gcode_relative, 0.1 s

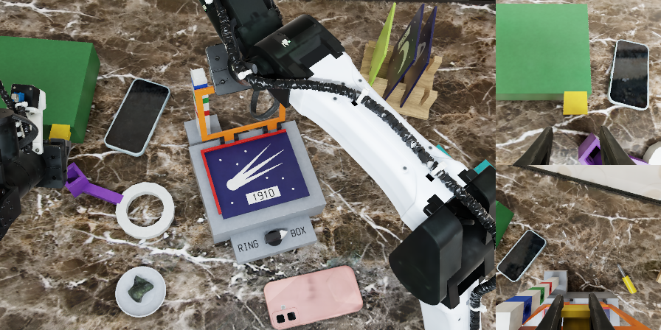R 444 0 201, 56 16 -81, 28 -96 0, 26. L 357 296 90, 70 -5 -71, -7 -100 0, 47. Camera -3 7 850, 40 -3 -92, 0 -100 4

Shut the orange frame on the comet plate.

T1 G91 G1 X-3.1 Y-1.2 Z0.4 A0.0 B0.0 C0.0 S24.6
T2 G91 G1 X0.0 Y0.0 Z0.0 A0.0 B0.0 C0.0 S47.9
